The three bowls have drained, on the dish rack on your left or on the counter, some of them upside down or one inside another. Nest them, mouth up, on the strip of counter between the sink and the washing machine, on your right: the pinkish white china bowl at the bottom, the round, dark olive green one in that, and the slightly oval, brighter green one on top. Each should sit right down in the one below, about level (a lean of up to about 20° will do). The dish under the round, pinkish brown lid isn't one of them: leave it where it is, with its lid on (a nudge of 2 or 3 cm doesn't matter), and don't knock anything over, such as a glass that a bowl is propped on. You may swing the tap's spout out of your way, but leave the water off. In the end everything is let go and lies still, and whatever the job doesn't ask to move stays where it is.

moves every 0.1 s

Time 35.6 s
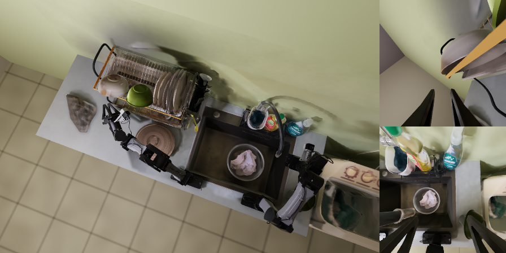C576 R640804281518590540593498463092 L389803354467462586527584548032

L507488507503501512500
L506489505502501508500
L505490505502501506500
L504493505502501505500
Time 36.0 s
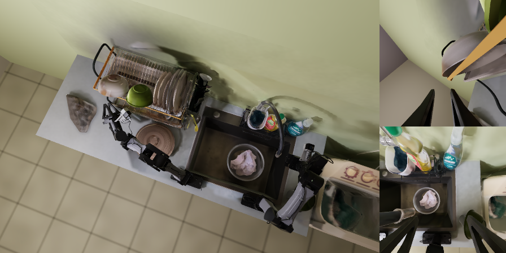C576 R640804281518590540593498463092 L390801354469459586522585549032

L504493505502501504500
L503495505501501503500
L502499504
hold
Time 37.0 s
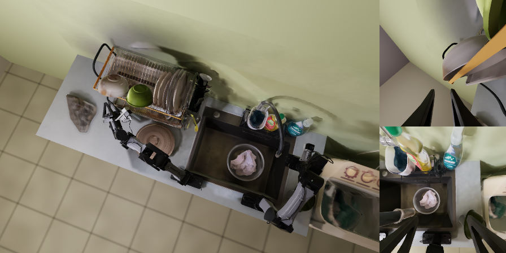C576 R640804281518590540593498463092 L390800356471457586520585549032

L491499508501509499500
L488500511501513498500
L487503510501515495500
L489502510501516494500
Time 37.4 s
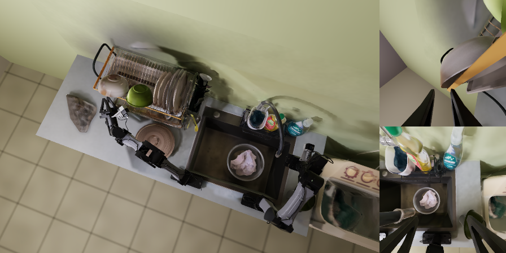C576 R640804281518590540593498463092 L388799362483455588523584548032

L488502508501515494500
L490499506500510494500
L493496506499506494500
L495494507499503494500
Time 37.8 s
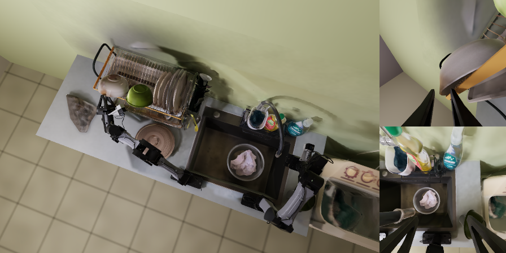C576 R640804281518590540593498463092 L387796365493453588527584547032

L494493510498502493500
L491498512497501492500
L491501516497500491500
L493502513498500492500
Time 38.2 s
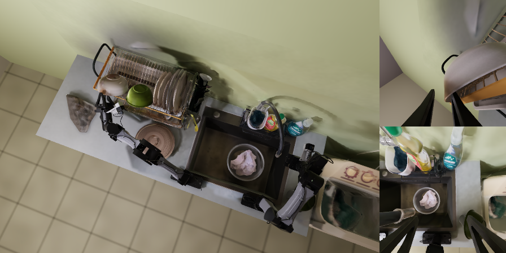C576 R640804281518590540593498463092 L387793368494453588528584547032

L493505509498499492500
L491507504498498493500
L489507502498498493500
L489507501499498493500
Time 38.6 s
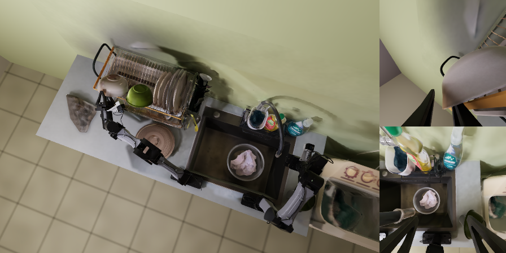C576 R640804281518590540593498463092 L387793369495454588529584546032

L490506501499498493500
L491505501499498494500
L492504500499498495500
L494503500500498496500
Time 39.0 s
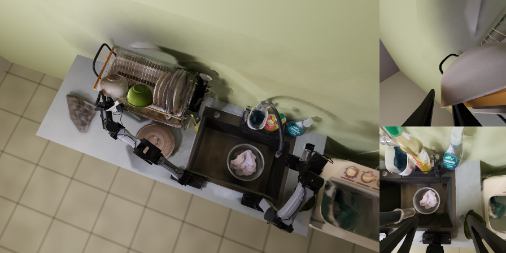C576 R640804281518590540593498463092 L386794370492455589532583545032

L496501499
L498501499
hold
hold
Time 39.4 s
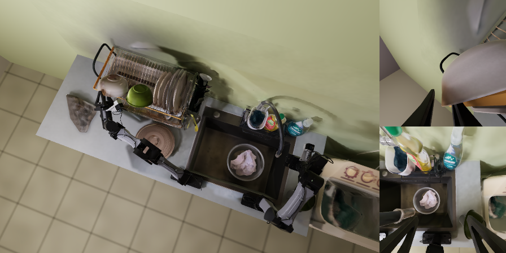C576 R640804281518590540593498463092 L385794370490455589533583546032

hold
L501501500500501500468
L501501500500500500468
L501500499500500501487
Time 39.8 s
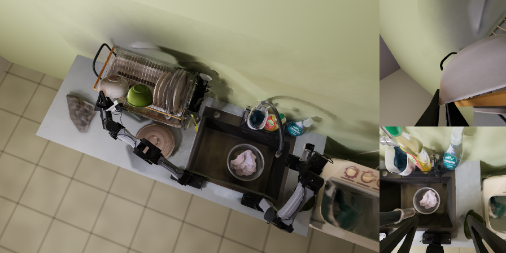C576 R640804281518590540593498463092 L384794370489454588533582546011

L502501499499501500490
L502501499499501500490
L502501499499501500490
L502501500
L502501500
L502488500
L501474500
R500494503504499497500 L503453501
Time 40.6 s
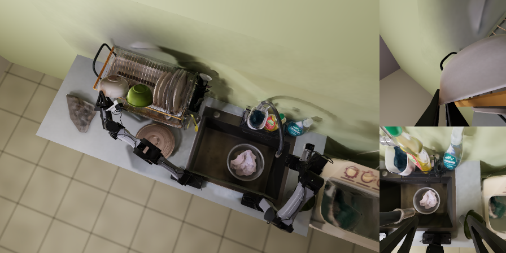C576 R640804281518590540593498463092 L384794370489456589534582545011

R501488507508498493500 L506432501500501499490
R501476513516496487495 L517412499502501497490
R500463517522494482495 L530392495505500496490
R498452519528493478493 L552374490508500493490
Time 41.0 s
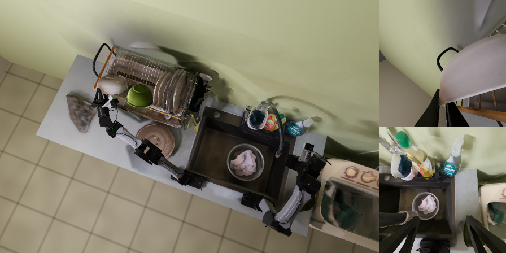C576 R639800283524582551594495466087 L381793374484468594549580535011

R497446521530493475500 L572356486511500492490
R495445523531493474493 L588351479514499490490
R493443524532493474495 L593363473514499488490
R490442525533494475492 L590390469512499485490
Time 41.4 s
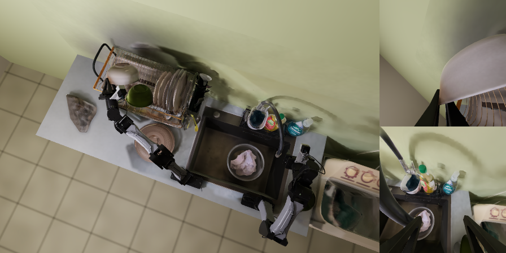C576 R635789287533560573594484471078 L405763374484469594562571534011

R486440524535494476494 L583413469509499483490
R478440525537493478490 L578433468507500482490
R473440524539493479493 L579440467506501482490
R465442524540492483488 L583443464507502485490
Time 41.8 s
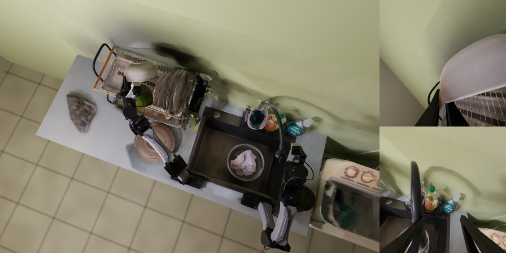C576 R625782295531531590594474477065 L429754372482478596578557528011

R460443523541492486492 L588440460509504487490
R453448521540491490489 L591440456510506490490
R449451519539490492493 L591440454511507492490
R447454514537490494491 L589445453511509494490
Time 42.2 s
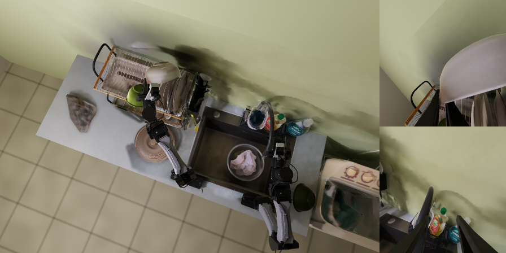C576 R608776303517499598594471483052 L453750367483484597586545523011

R447456511536491496495 L593452454510513494490
R447456508535491497500 L606460455509521495490
R449455504535492498500 L616468455507528496490
R453453500536495498500 L618477454504532497490
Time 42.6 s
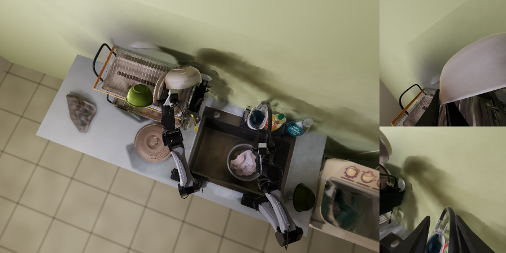C576 R587772310502475597595470491048 L480745359495483598592538512011

R457449494537496499500 L606484453502530497490
R465447490538499499500 L586482452504524497490
R472450488536501499500 L575473448508520497490
R480454485533503500500 L565463443512517497490
